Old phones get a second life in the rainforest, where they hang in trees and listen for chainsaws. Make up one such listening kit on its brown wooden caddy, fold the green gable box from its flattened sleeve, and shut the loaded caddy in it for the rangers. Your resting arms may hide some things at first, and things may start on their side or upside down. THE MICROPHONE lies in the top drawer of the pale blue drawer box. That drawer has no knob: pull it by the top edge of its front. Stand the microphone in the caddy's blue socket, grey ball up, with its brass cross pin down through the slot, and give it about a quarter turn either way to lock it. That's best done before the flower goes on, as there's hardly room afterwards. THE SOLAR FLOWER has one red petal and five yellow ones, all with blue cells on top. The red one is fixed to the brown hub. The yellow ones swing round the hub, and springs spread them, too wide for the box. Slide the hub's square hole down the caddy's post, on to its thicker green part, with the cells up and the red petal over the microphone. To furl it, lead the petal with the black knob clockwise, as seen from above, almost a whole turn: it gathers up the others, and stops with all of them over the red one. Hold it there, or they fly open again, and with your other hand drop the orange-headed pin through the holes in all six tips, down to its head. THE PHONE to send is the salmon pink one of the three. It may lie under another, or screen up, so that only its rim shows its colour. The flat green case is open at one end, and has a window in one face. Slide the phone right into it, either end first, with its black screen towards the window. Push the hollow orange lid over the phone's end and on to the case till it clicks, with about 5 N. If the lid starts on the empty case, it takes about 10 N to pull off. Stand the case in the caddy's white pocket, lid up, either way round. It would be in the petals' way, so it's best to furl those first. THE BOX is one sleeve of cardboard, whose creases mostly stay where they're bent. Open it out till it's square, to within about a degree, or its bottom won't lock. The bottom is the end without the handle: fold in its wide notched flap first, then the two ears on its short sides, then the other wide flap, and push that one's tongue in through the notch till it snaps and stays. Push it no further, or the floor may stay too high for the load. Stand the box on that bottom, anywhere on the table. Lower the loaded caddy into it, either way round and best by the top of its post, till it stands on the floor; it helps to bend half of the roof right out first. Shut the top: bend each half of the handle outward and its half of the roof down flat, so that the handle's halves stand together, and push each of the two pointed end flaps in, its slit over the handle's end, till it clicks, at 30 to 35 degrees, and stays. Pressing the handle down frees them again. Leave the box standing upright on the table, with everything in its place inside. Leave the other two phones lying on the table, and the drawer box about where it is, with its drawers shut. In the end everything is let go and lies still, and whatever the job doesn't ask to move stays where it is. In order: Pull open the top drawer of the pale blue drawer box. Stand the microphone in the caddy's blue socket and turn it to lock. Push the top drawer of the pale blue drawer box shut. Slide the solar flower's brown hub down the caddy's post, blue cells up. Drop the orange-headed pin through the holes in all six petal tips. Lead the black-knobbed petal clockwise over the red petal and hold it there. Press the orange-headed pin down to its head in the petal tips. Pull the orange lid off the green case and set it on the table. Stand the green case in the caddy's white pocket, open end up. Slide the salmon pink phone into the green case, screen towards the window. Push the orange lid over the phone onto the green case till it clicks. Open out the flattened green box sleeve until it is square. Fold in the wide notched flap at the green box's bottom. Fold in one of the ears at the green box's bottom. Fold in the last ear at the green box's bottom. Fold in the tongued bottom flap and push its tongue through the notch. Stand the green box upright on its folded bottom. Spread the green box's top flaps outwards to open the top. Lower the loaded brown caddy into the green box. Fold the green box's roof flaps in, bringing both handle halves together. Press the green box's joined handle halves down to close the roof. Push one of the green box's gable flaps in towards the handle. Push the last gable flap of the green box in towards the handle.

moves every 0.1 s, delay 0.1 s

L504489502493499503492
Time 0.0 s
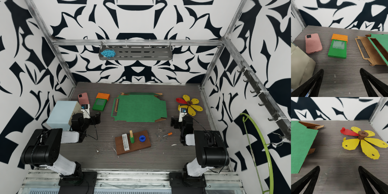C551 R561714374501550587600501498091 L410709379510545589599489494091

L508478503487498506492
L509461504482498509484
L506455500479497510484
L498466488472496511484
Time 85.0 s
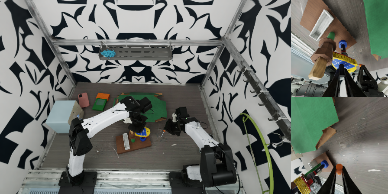C551 R532707347456585528581551471013 L495689336518598492550498586014

R483468502525478507500 L499502498
R483467501525478507500 L499502498
R483467500525478507500 L499502498
R485467500526478507500 L499502498
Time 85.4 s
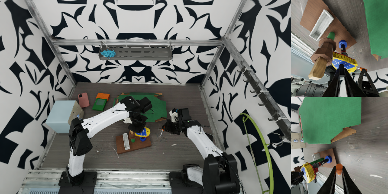C551 R529701346447578534582557497013 L495689336518598492550498586014

R486466500526478507500 L500502498
R486466499526478506500 L499502498
R487465498526479506500 L499502498
R488465498527479507500 L499502498
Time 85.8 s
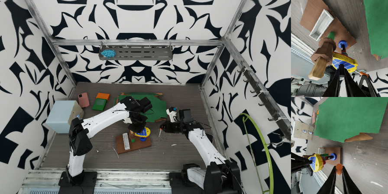C551 R525694345437569536578558524013 L495689336518598492550498586014

R488464498528480507500 L499502498
R488466497528479507500 L499502498
R488466496528479507500 L499502498
R488467496528479507500 L499502498
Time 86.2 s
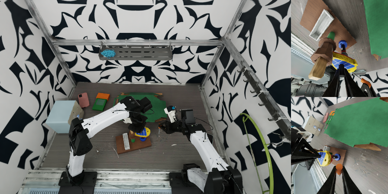C551 R522687344428559537569554548013 L495689336518598492550498586014

R488467495528480507500 L499502498
R487467494528479507500 L499502498
R487468494529480507500 L499502498
R487470494529480507500 L499502498
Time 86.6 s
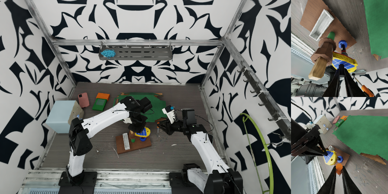C551 R519682343420549534556545569013 L495689336518598492550498586014

R486470494529480507500 L499502498
R484473493529479507500 L499502498
R482476492528479507500 L499502498
R479481491527478507500 L499502498
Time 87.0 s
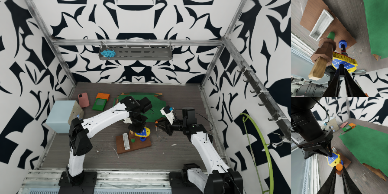C551 R516677342413539530542530585013 L495689336518598492550498586014

R478485490525479507500 L499502498
R482488491521483506500 L499502498
R485490492518486506500 L499502498
R487490493515488505500 L499502498
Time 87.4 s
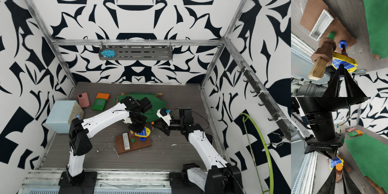C551 R510675340408532521527515595013 L495689336518598492550498586014

R488492493513489505500 L499502498
R489492493512490505500 L499502498
R490493493511491505500 L499502498
R490493493511491505500 L499502498
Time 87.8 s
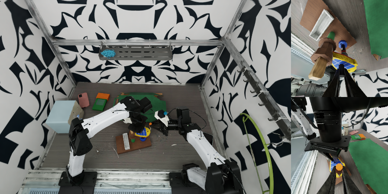C551 R507675339406529516519508598013 L495689336518598492550498586014

R492493494509492505500 L499502498
R494492495508494504500 L499502498
R496492496506495504500 L499502498
R498492496505496504500 L499502498
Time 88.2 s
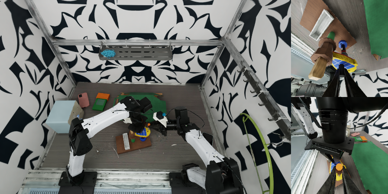C551 R505676339405528513514503599013 L495689336518598492550498586014

R498492496505496504500 L499502498
R498493496504497504500 L499502498
R499494497504497503500 L499502498
R499495497503498502500 L499502498
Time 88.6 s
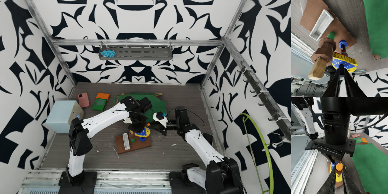C551 R504675338404526512512501599013 L495689336518598492550498586014

R500495498 L499502498
R500496499 L499502498
R501497500 L499502498
R501498500 L499502498
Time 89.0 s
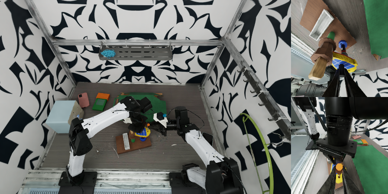C551 R504674338404524510510500599013 L495689336518598492550498586014

L499502498
L499502498
L499502498
L499502498
L499502498
R499505501 L499502498
R498508501499501498500 L499502498
R498512501 L499502498
R497516501499501497500 L499502498
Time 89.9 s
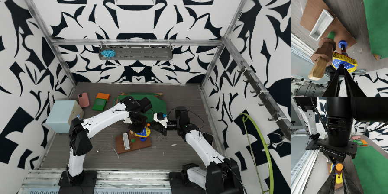C551 R504674337403524510510498599013 L495689336518598492550498586014

R497515502499501497500 L499502498
R498512503499501497500 L499502498
R499510504 L499502498
R499509503 L499502498
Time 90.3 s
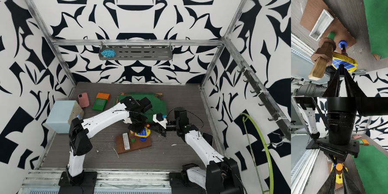C551 R504675337404525510510499600013 L495689336518598492550498586014

R499510503 L499502498
R499512503 L499502498
R499512502 L499502498
R500511501 L499502498
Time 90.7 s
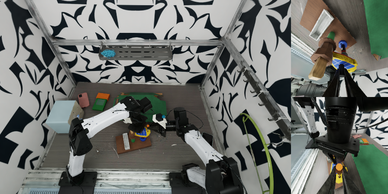C551 R503677337404526510510500599013 L495689336518598492550498586014

R500508501 L499502498
R500508501 L499502498
R500508501 L499502498
R500509501 L499502498
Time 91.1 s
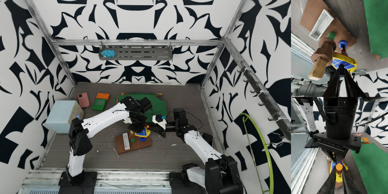C551 R503679337404526510510500599013 L495689336518598492550498586014

R499509501 L499502498
R500509501 L499502498
R500509500 L499502498
R500509500 L499502498
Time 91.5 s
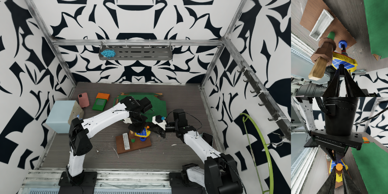C551 R503681337404526510510499599013 L495689336518598492550498586014

R500509500 L499502498
R500510501 L499502498
R500508501 L499502498
R500506500 L499502498
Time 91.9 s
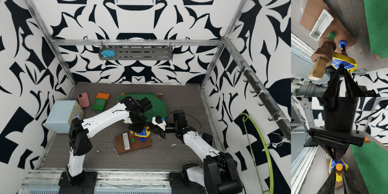C551 R503683337404526510510499599013 L495689336518598492550498586014

R500504500 L499502498
R500503500 L499502498
R500503500 L499502498
R500503500 L499502498
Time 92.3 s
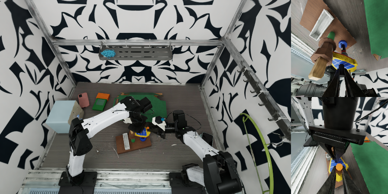C551 R503683337404526510510499599013 L495689336518598492550498586014

R500502500 L499502498
L499502499
L499502498
L499502498
L499502499
L499502498
L499502499
R500505500 L499502499
R500508500 L499502499
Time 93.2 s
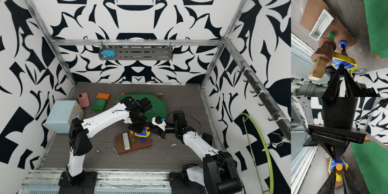C551 R503684338404527511511499599013 L495689336518598491550498586014

R500510500 L499502498
R500507500 L499502499
R500506500 L499502499
R500506501 L499502499
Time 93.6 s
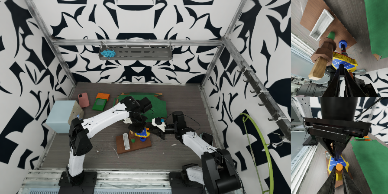C551 R503687337404527510511500599013 L495689335518598491551498586014

R500508501 L499502499
R500506501 L499502499
R500502501 L499502499
R500502500 L499502499
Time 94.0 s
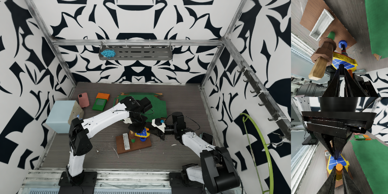C551 R503689337404527510510499599013 L495689335518598491550498586014

L499502499
R500502500 L499502499
R500502500 L499502499
L499502499
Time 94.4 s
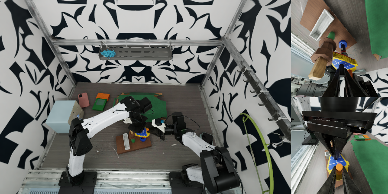C551 R503689337404526510510499599013 L495689335518598491550498586014

L499502499
L499502499
L499502499
L499502499
L499502499
L499502499
L499502499
R500502500499501500514 L499502499499501501490
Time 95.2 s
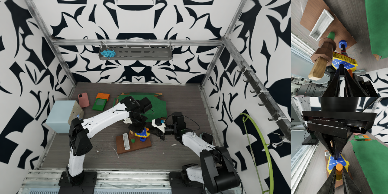C551 R503689337404526510510498599013 L495689335518598491550498586014

R500502500499501500514 L499502499
R500500500500500500509 L499502499
R500494502
R500494502 L499502499
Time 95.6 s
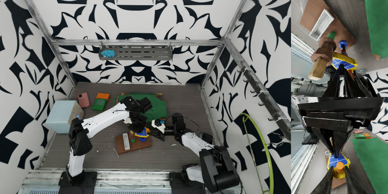C551 R503691337404527511511501599026 L495689335518598491550498586014

R500494502 L499502499
R500494502 L499502499
R500494502 L499502499
R500494502 L499502499499500501514
R500495501 L499502499499500501513
R500496500 L499502499499500501511
R500497499 L500498504
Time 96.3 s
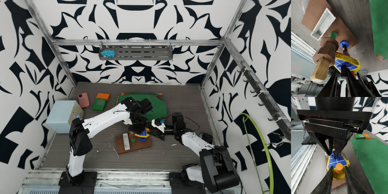C551 R503690338404527511511500599026 L495690334517598489551501586025

R500497499 L499496506
R500497499 L499496505
R500497499 L499496505
R499498499 L500496504
L498482506
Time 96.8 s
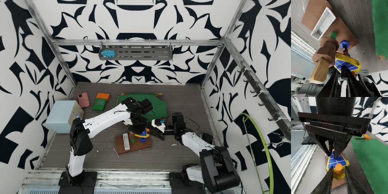C551 R503690337404527511511499599026 L495690334517598489551501586025

L496467508502500498500
L495469507502500498500
L492468512505502495540
L489470517507504494540
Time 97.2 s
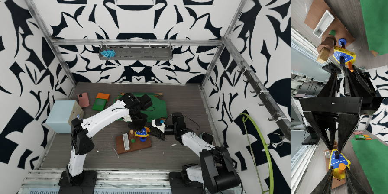C551 R503689337404527510510499599026 L495683335518598490551500586034

L491465521510505491540
R510496500 L489464530513508489526
R519492499 L485467535515511490517
R524490498 L483469536516512490500
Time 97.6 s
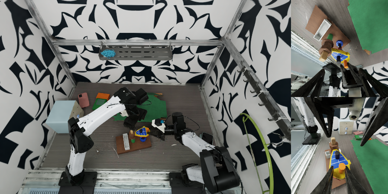C551 R504689338404526511511499599026 L491677341521598493554494584087

R520484499496500500523 L481478538516514493500
R515482499491499500523 L479486538516515496500
R512479501489500500513 L479492540516516498500
R504479506485500499500 L478499541515516499500
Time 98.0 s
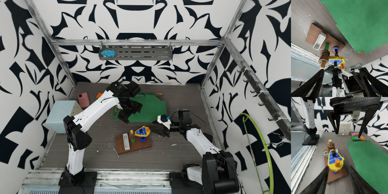C551 R511681341404526513513497599048 L484675351524597497563487577089

R495484510480501498500 L478506541514516501500
R489487515476501498500 L477512542513516502500
R484494518475502497500 L475519540512516504500
R480500519474503496500 L473524539510516505500
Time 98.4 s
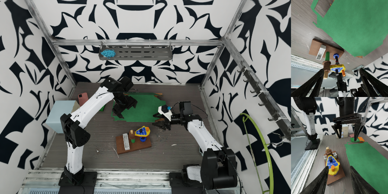C551 R510672346404526511513507599049 L475676360523597502572482567089

R479505521474503494500 L473525538510516506500
R478509523475504493500 L472522538510517505500
R477511526476505493500 L470521537510517505500
R475513524476505493500 L468521537510517505500
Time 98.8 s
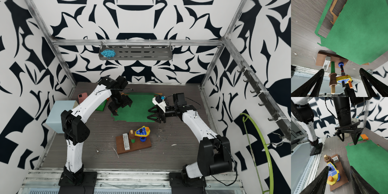C551 R503669353404529505513526596049 L466684369517598502581485556089

R474514525476505493500 L465519536511517505500
R474513526477506493500 L464518536511518505500
R474514525478506493500 L464516536511518505500
R474514524478506493500 L463513537513518505500
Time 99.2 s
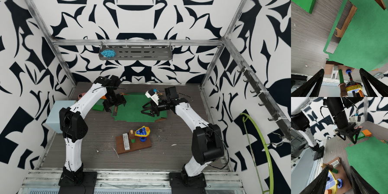C551 R494669361405532501516543589049 L454689376514599503589487544089

R473513524478506493500 L462512537513518505500
R473513524478506493500 L462511536514518505500
R473515523477507493500 L462507539515518505500
R472516522477507493500 L462507539516519505500
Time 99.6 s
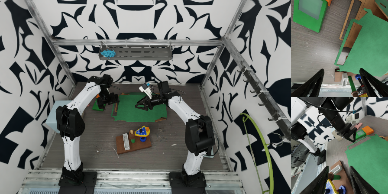C551 R486668369406534498519557580049 L442693383511599506595488530089

R472518522477507492500 L462506540517519505500
R481518515482506493500 L462510540516518506500
R490517508488505494500 L463512541517518506500
R498517502491504495500 L464513543517518506500
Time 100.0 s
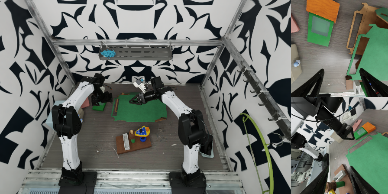C551 R478669375407536496523568569049 L430696390510599513598489514089

R499516502494503495500 L466519541515517507500
R499516502496502495500 L468524541514516507500
R499516502497502495500 L472525537513515507500
R498514502497501496500 L480518531512512505500
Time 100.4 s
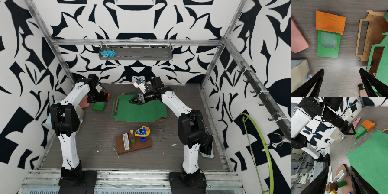C551 R478670375407537496526571566049 L420703398508598519600492499089

R498510501498500498500 L484515528511509505500
R499505501 L487513526510508504500
L488514524509507504500
R500497500 L487515521508505503500
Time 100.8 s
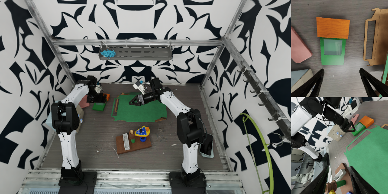C551 R478674375408540495528572563049 L416709402507597521599494490089

R500498500 L488512519508504503500
L489509518508503503500
L491507518508503503500
L491507518508503503500
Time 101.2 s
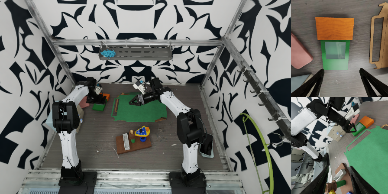C551 R478674375408540495528572564049 L414713403507597521599496486089

L491508517507502503500
L490508516507502503500
L491505515507501502500
L493502514507501502500
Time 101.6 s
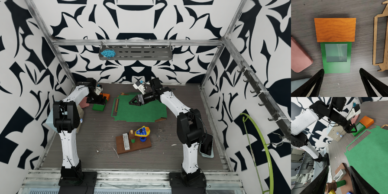C551 R478674375408540495528572564049 L413716404507597522599497484089

L494500514507501502500
L494500514507500502500
L494500514507500502500
L495500514507500502500
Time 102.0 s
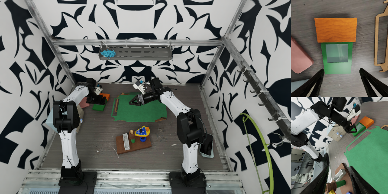C551 R478673375408540496528571564049 L412716405507597522599497483089

L495499512506500501500
L496498510505500501500
L498498508504500501500
L499499504
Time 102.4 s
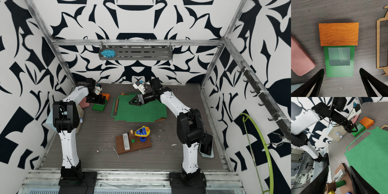C551 R478673375408540496528571564049 L411716407506596526599499483089

hold
hold
L501498500
L501498499
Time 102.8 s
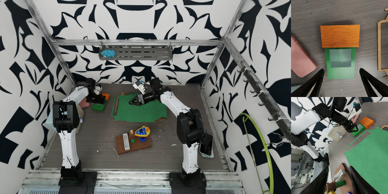C551 R478673375408540495528571564049 L411717408505596528599500483089

L501498500
L501498499
L501498500
L501498500
L501498499
L501498500
L502504502502498507500
L503510504504495514500
L502517507504495513500
L504519510504496509500
L498513512504496504500
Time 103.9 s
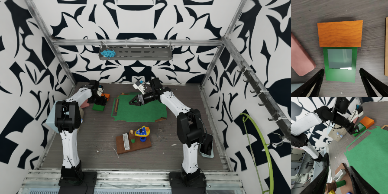C551 R478673375408539495527572564049 L413720408496596529598509484089

L494512508502496502500
L490509505501497501500
L487506504501497501500
L488506504
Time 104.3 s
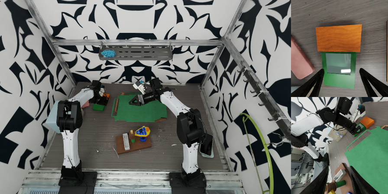C551 R478673375408539495527572564049 L413721410493595531598512485089

L490506503
L494509504500500496500
L496512504499502491500
L497516505499503488500
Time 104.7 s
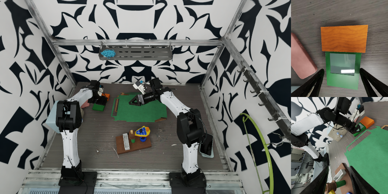C551 R478673375408540495527572564049 L411722410493595531598511486089

L498517507499503488500
L501512508500503491500
L502506508501502495500
L502502507502502497460
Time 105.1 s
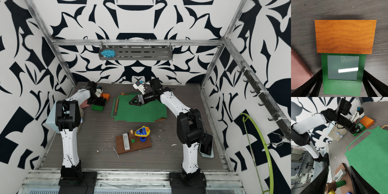C551 R478673375408539495527572564049 L409726410503596528599502484089

L502500507502501498460
L501500507502501498460
L501500507502501498460
L501500507502500498460
